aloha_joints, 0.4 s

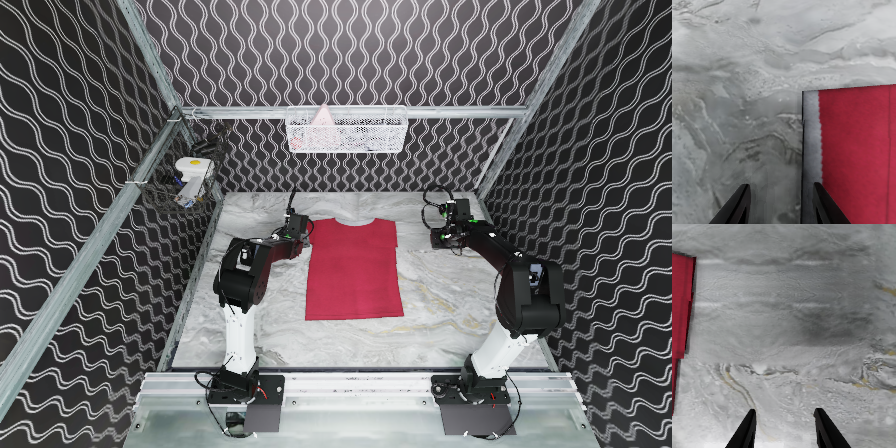R joints 1 102 72 -32 1 1, 435 -296 97, 48 -1 -88, 0 -100 1, 38. L joints -15 120 70 1 -18 -19, 504 219 29, 68 14 -72, 18 -98 -1, 38. Camera -120 58 895, 62 0 -78, 0 -100 0
[-0.260, 2.091, 1.221, 0.013, -0.311, -0.338, 0.41, 0.024, 1.775, 1.265, -0.552, 0.021, 0.021, 0.41]

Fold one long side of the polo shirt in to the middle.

[-0.266, 2.122, 1.260, 0.007, -0.292, -0.316, 0.42, 0.024, 1.775, 1.265, -0.552, 0.021, 0.021, 0.42]
